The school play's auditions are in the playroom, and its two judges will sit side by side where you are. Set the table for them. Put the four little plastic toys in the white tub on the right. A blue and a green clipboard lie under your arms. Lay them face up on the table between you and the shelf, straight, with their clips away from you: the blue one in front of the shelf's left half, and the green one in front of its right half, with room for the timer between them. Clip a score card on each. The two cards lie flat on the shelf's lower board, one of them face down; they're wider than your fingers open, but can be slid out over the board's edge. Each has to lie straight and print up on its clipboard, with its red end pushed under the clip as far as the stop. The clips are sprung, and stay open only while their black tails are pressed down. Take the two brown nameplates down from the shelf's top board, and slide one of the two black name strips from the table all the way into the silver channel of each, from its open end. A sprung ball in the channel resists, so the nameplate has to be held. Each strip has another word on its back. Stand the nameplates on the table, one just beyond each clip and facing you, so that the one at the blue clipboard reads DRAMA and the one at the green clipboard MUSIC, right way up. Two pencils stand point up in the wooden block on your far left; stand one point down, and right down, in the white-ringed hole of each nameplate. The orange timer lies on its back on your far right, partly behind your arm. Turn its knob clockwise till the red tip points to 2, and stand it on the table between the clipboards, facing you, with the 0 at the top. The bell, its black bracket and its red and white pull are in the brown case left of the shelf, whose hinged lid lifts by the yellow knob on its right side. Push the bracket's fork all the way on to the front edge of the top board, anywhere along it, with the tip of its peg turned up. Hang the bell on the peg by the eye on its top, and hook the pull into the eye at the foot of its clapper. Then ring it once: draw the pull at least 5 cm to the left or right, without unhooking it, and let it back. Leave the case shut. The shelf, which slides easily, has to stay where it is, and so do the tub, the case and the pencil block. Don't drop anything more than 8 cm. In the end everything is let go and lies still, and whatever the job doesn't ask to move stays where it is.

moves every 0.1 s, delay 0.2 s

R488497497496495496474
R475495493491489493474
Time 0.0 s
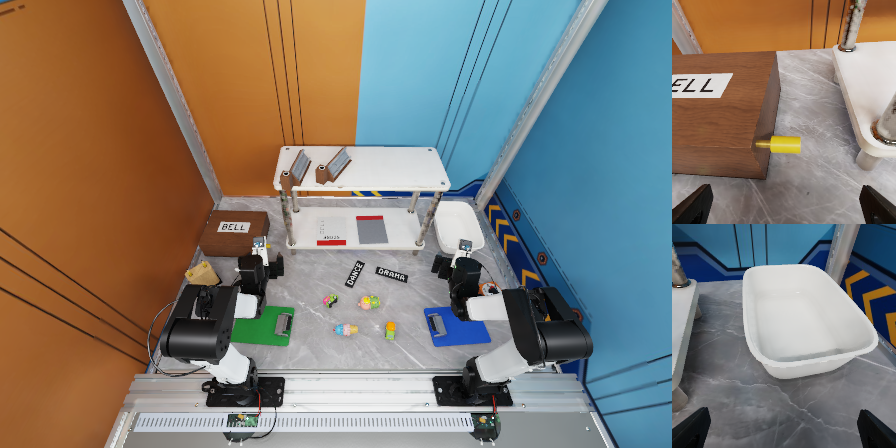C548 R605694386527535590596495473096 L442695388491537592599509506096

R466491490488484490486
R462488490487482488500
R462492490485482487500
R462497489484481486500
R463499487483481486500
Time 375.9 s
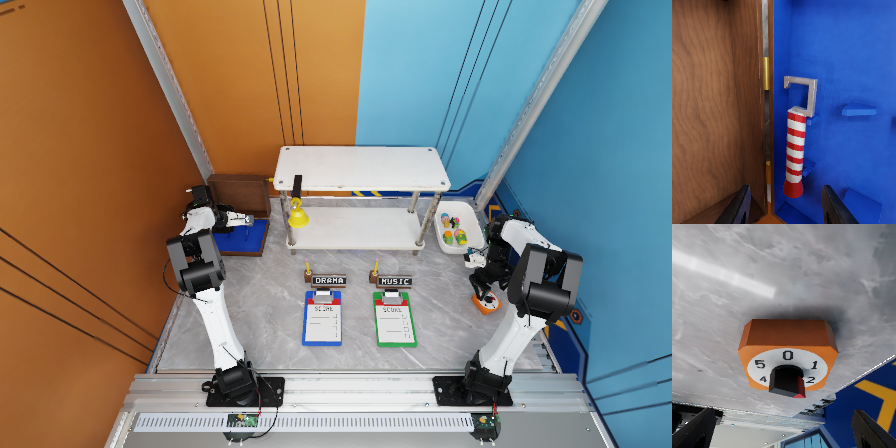C548 R627699353515593466592500539089 L404702430510580560499560420047

L502502497
hold
hold
hold
hold
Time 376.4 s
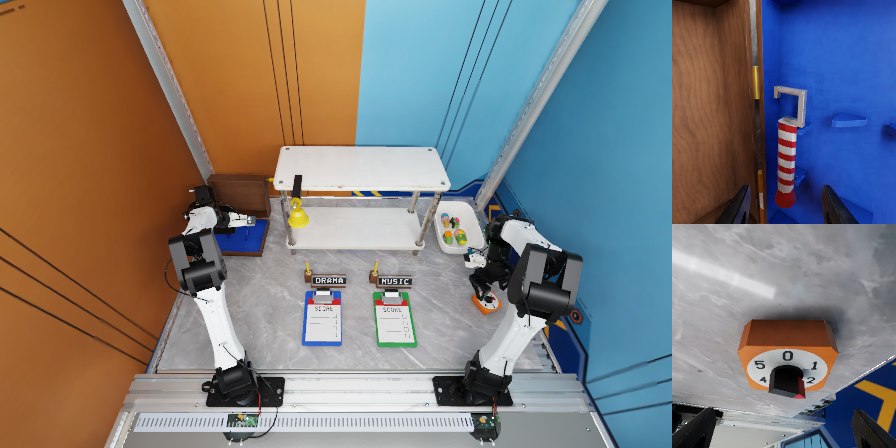C548 R627699353515593466592500539089 L405704429510581558500558419047

hold
R500509504 L501504503500500500481
R499516508 L502508506500501500480
R499517508 L502508506500501500489
R499522506 L503510509
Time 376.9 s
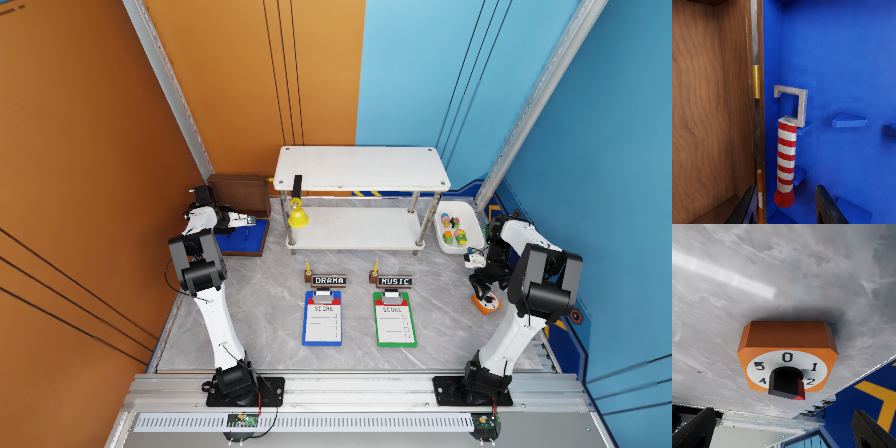C548 R627700354515593467592499540089 L405704429510581558501558418028

R499523503 L503508510
R500523502 L503506512
R500519502 L502503510
R500517502 L501502510
R499516501 L500502510503501501500
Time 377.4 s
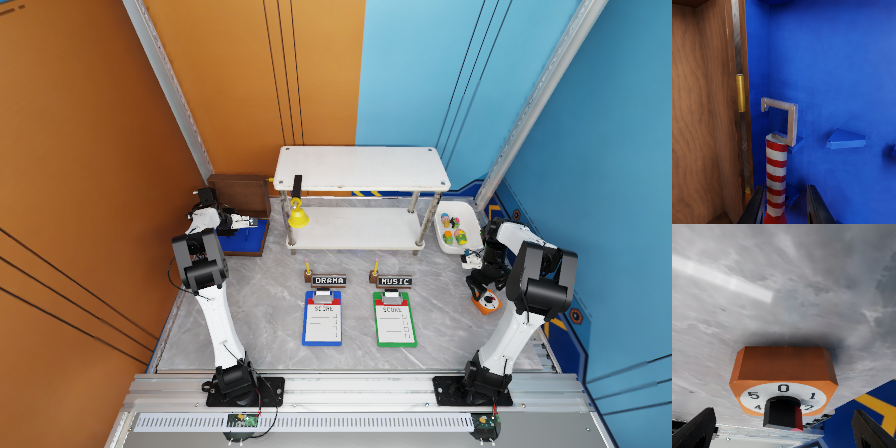C548 R627705355516593468592499540089 L406708430511582556501556417028

R499517500 L500502511503501501500
R499518500 L501504512503501501500
R499519500 L501504512
R499516500 L501502511
R499512500 L500500509
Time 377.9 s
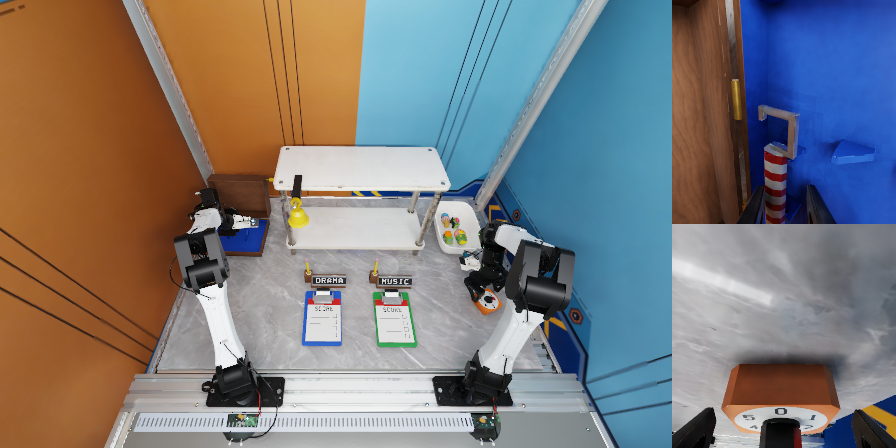C548 R627708356516594468592498540089 L407710432511582556500556417028

R499510500 L500498507
R499509499 L500498507
R499509499 L499498506
R499508498497501500500 L499498506
R499507498 L500499504
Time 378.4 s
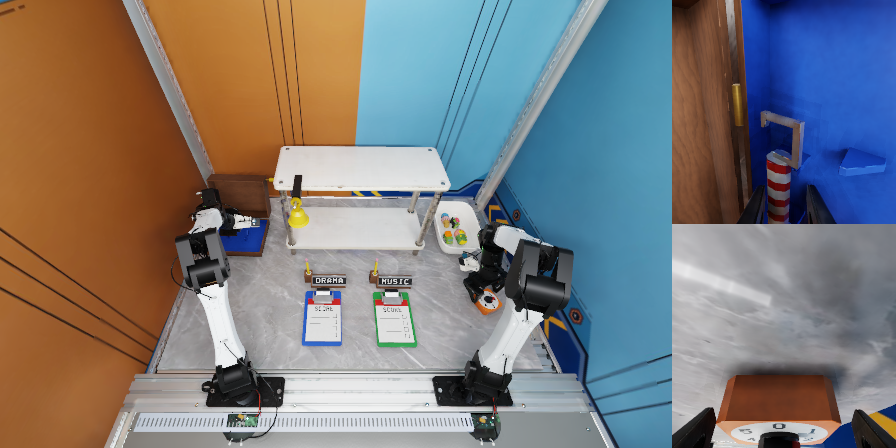C548 R627710356516594468592498540089 L407710433511582557500557418028

R499504499 L500500502
hold
hold
hold
hold
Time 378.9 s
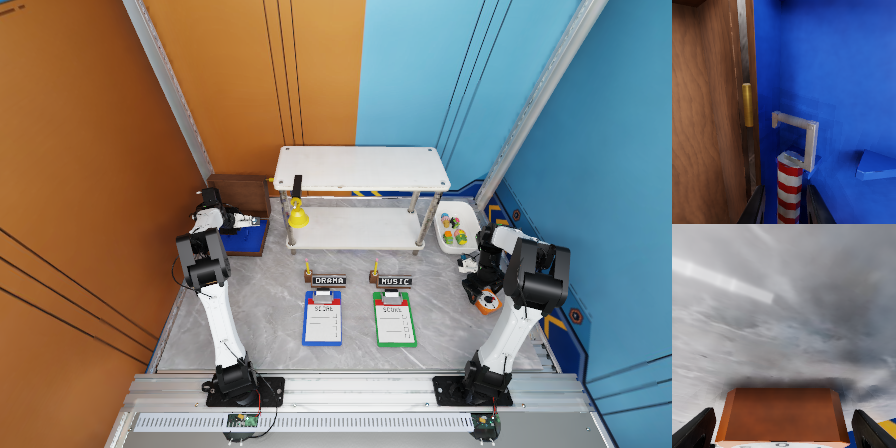C548 R627712356515593466592499539089 L407710434510581558499558419028

R500500500500500500465 L500501499499500500472
R500500500500500500465 L500501499499500500472
R500500500500500500482 L500500499500500500488
R500500500500500500488 L500500500500500500488
R500500500500500500488 L500500500500500500488
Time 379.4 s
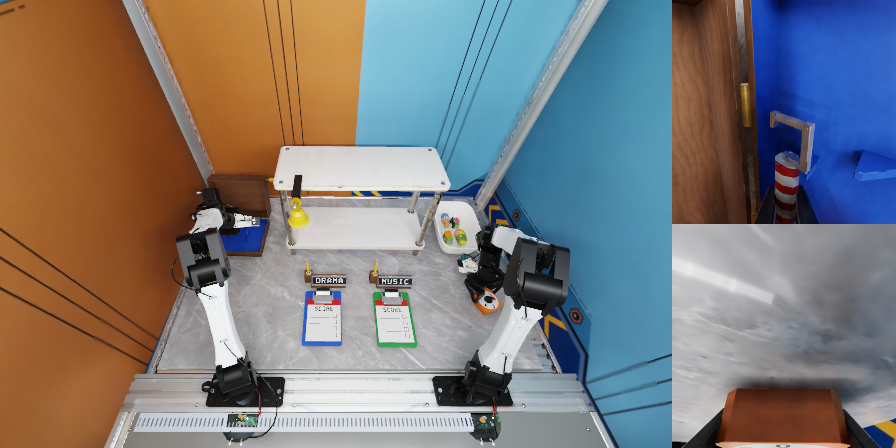C548 R627712356515593466592499539068 L407710434510581558499558419013

R500500500500500500488
R500483496 L500490498
R500466492 L500481496
R494458491502500501490 L499471489
R490452492506501501490 L497461483
R477457495514502502490 L497452476
R464466496518503503490 L498446471501501499490
R465478495515503503490 L496452475
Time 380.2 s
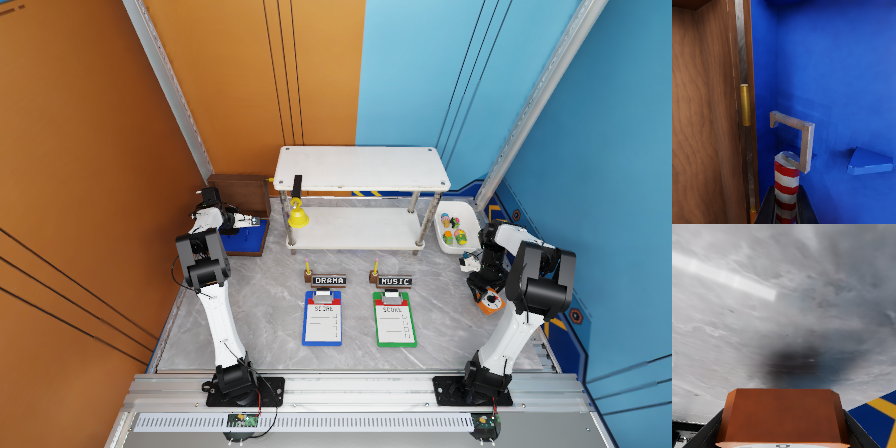C548 R625703354515594469592498539068 L407707432511582556500556417013

R463484499517504504490 L504459475502500494490
R463487503520506504490 L516467472501500488490
R466488504520506504490 L522473472500501486490
R463485506522506504490 L527468472502500483490
R461486509523507505490 L529464473503499480490
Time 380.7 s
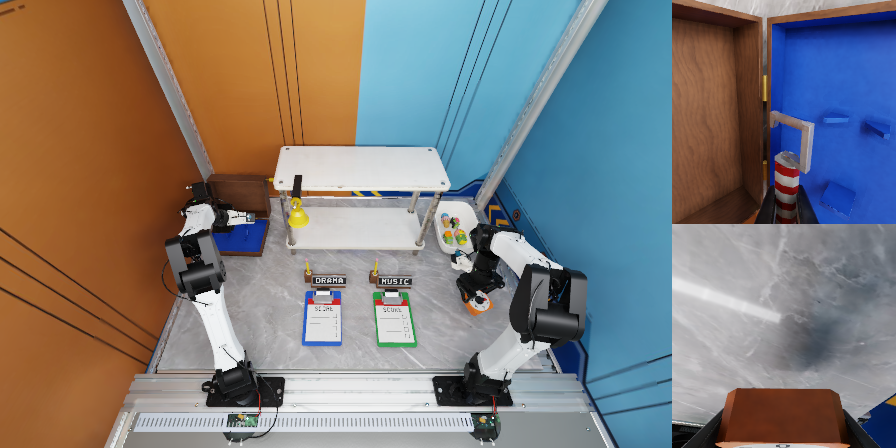C548 R611698350511598483593496537068 L408697425513582556503556417013

R463488508521507504490 L528466474503498480490
R461487508522507505490 L529465475504498479490
R461486510524508505490 L531468473504498478490
R463487509523508506490 L529471475504498479490
R461486511524508506490 L530470476505498479490
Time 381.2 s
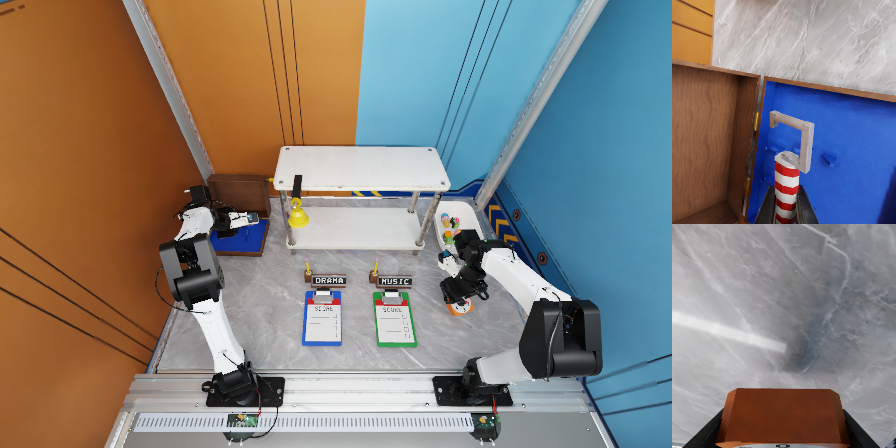C548 R595696348507600504594493533068 L418692416528578556515554417013

R459486513525509507490 L530469477505498478490
R462486513523509506490 L529471478505498479490
R463485514524510506490 L530470478506498479490
R462484516526511506490 L532472477506498478490
R465484516525511506490 L531473478506499479490
